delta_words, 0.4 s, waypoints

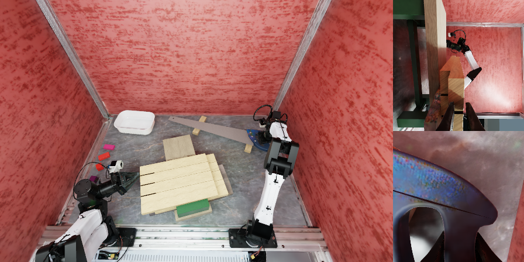R 419 855 632, 12 94 31, 98 -16 9, 28. L -254 697 329, 88 -1 47, -2 -100 2, 12. Camera 885, 0 77 64, 100 0 0

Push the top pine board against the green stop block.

R right 0 close 28 L right 37 up 2 tipaway 1 cw 7 open 1
